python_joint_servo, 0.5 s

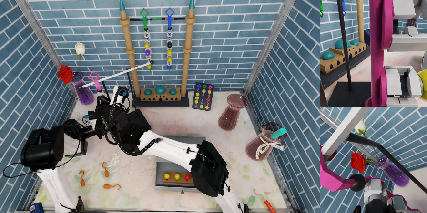R joints 62 122 108 13 31 46, 376 209 349, 86 51 -2, 34 -61 -71, 27. L joints 12 118 43 73 73 0, 415 229 143, 48 -88 -1, -88 -48 2, 20. Camera -89 -39 847, 65 3 -76, 1 -100 -3
right.servo_j([1.080, 2.132, 1.889, 0.223, 0.539, 0.796])
right.gripper.move(0.027)
left.servo_j([0.213, 2.055, 0.758, 1.280, 1.277, -0.008])
left.gripper.move(0.020)

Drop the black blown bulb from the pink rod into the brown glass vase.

right.servo_j([1.076, 2.132, 1.889, 0.223, 0.536, 0.799])
right.gripper.move(0.012)
left.gripper.move(0.010)
